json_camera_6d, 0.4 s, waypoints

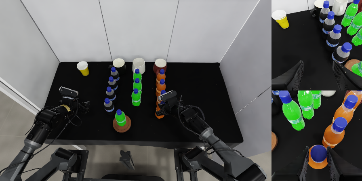R 143 71 828, -31 -14 94, 89 -40 23, 28. L -263 56 780, 23 -21 95, 95 25 -18, 51. Camera 912, -2 -52 -85
{"right": {"position": [0.143, 0.071, 0.828], "rotation": [-0.343, -0.906, -0.249, 0.888, -0.399, 0.228], "gripper": 0.028}, "left": {"position": [-0.263, 0.056, 0.780], "rotation": [0.201, -0.945, -0.258, 0.951, 0.251, -0.179], "gripper": 0.051}}

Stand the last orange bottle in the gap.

{"right": {"position": [0.143, 0.083, 0.844], "rotation": [-0.340, -0.907, -0.249, 0.888, -0.396, 0.231], "gripper": 0.012}, "left": {"position": [-0.262, 0.057, 0.780], "rotation": [0.208, -0.946, -0.247, 0.952, 0.253, -0.170], "gripper": 0.052}}
